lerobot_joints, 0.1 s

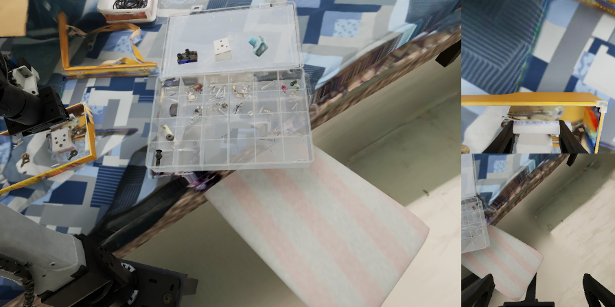R joints -12 77 98 -83 -6 -10, 278 -273 325, 47 0 -88, -1 -100 -1, 93. L joints 44 106 62 -29 4 10, 282 485 34, 25 15 -96, 55 -83 1, 47. Camera 54 -6 559, 37 17 -91, 20 -97 -10
{"right_j1.pos": -11.8, "right_j2.pos": 77.2, "right_j3.pos": 98.3, "right_j4.pos": -83.4, "right_j5.pos": -5.7, "right_j6.pos": -10.2, "right_grip.pos": 100, "left_j1.pos": 43.9, "left_j2.pos": 105.8, "left_j3.pos": 61.9, "left_j4.pos": -29.3, "left_j5.pos": 3.6, "left_j6.pos": 9.6, "left_grip.pos": 51}

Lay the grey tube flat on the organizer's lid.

{"right_j1.pos": -11.8, "right_j2.pos": 77.2, "right_j3.pos": 98.3, "right_j4.pos": -83.4, "right_j5.pos": -5.7, "right_j6.pos": -10.2, "right_grip.pos": 100, "left_j1.pos": 43.5, "left_j2.pos": 101.1, "left_j3.pos": 67.4, "left_j4.pos": -38.3, "left_j5.pos": 3.6, "left_j6.pos": 9.9, "left_grip.pos": 46}
